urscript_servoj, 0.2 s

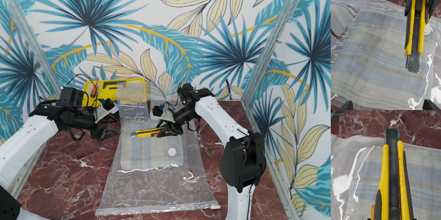R joints 19 114 108 -71 -49 -74, 350 -40 210, -14 76 -63, 98 18 -1, 35. L joints -8 88 80 -49 44 45, 346 131 244, 27 -75 -61, -93 -37 4, 66. Camera -79 -59 798, 68 -1 -73, 0 -100 1
servoj([0.3280, 1.9902, 1.8899, -1.2451, -0.8509, -1.2954]) # right
rq_move(156) # right
servoj([-0.1421, 1.5278, 1.3996, -0.8568, 0.7659, 0.7771]) # left
rq_move(70) # left

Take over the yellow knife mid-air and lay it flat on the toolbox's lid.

rq_move(255) # right
servoj([-0.1735, 1.5454, 1.4244, -0.9390, 0.7958, 0.8669]) # left
